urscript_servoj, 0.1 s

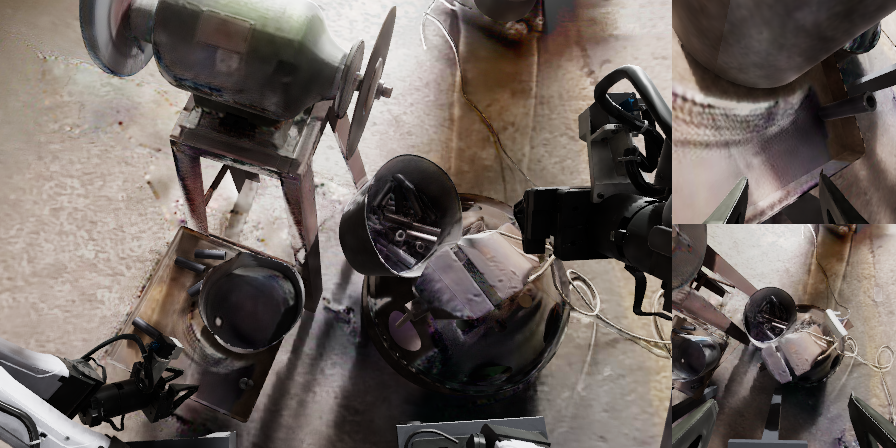R joints -13 76 99 -84 -7 -11, 274 -276 600, 51 1 -86, 1 -100 -1, 92. L joints 50 160 42 0 36 95, 146 256 61, 20 -67 -72, -63 -65 42, 48. Camera 96 -9 1099, 33 -4 -94, -6 -100 2
servoj([-0.2208, 1.3284, 1.7357, -1.4648, -0.1143, -0.1945]) # right
rq_move(0) # right
servoj([0.8747, 2.7880, 0.7298, -0.0054, 0.6324, 1.6557]) # left
rq_move(122) # left

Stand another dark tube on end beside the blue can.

servoj([0.7841, 2.6532, 0.8096, -0.1293, 0.5225, 1.0523]) # left
